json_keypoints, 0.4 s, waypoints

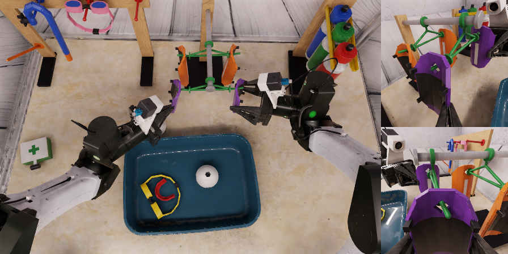R 453 -120 157, 23 97 -10, 97 -23 -3, 63. L 416 56 157, 66 -74 -14, -75 -65 -10, 5. Camera 154 -4 754, 34 1 -94, 2 -100 0
{"right": {"points": [425.0, -236.4, 168.4, 412.1, -110.5, 158.1, 493.1, -129.9, 155.4]}, "left": {"points": [337.4, 144.5, 173.8, 407.0, 47.6, 156.0, 425.5, 63.5, 158.4]}}

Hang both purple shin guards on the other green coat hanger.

{"right": {"points": [424.6, -232.4, 161.8, 418.6, -107.9, 152.0, 486.4, -124.5, 149.4]}, "left": {"points": [338.9, 132.1, 172.4, 411.0, 37.1, 156.1, 426.0, 50.2, 158.3]}}
